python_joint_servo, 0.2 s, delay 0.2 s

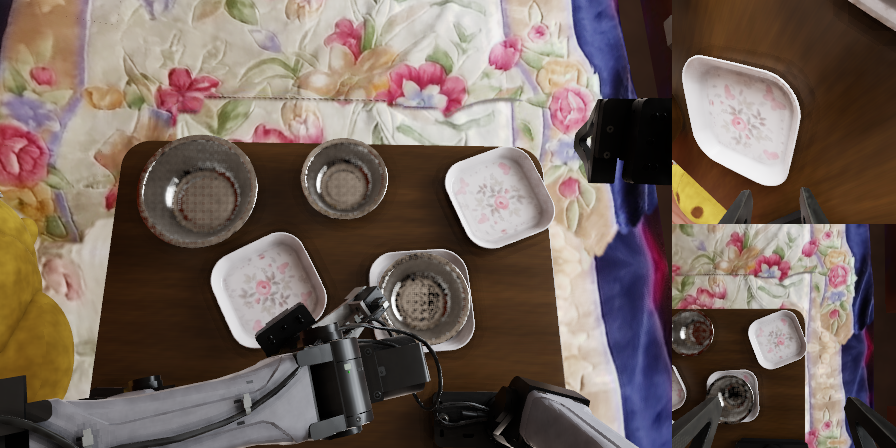R joints -14 76 98 -85 -7 -11, 271 -272 314, 45 2 -89, -1 -100 -3, 92. L joints -78 83 51 -67 -20 -26, 103 57 80, 31 22 -92, -74 -55 -38, 35. Camera 64 7 747, 27 -1 -96, 1 -100 1
right.servo_j([-0.239, 1.332, 1.715, -1.488, -0.115, -0.189])
right.gripper.move(0.092)
left.servo_j([-1.358, 1.456, 0.894, -1.162, -0.348, -0.454])
left.gripper.move(0.035)

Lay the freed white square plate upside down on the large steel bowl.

left.servo_j([-1.467, 1.489, 0.872, -1.180, -0.424, -0.514])
left.gripper.move(0.036)
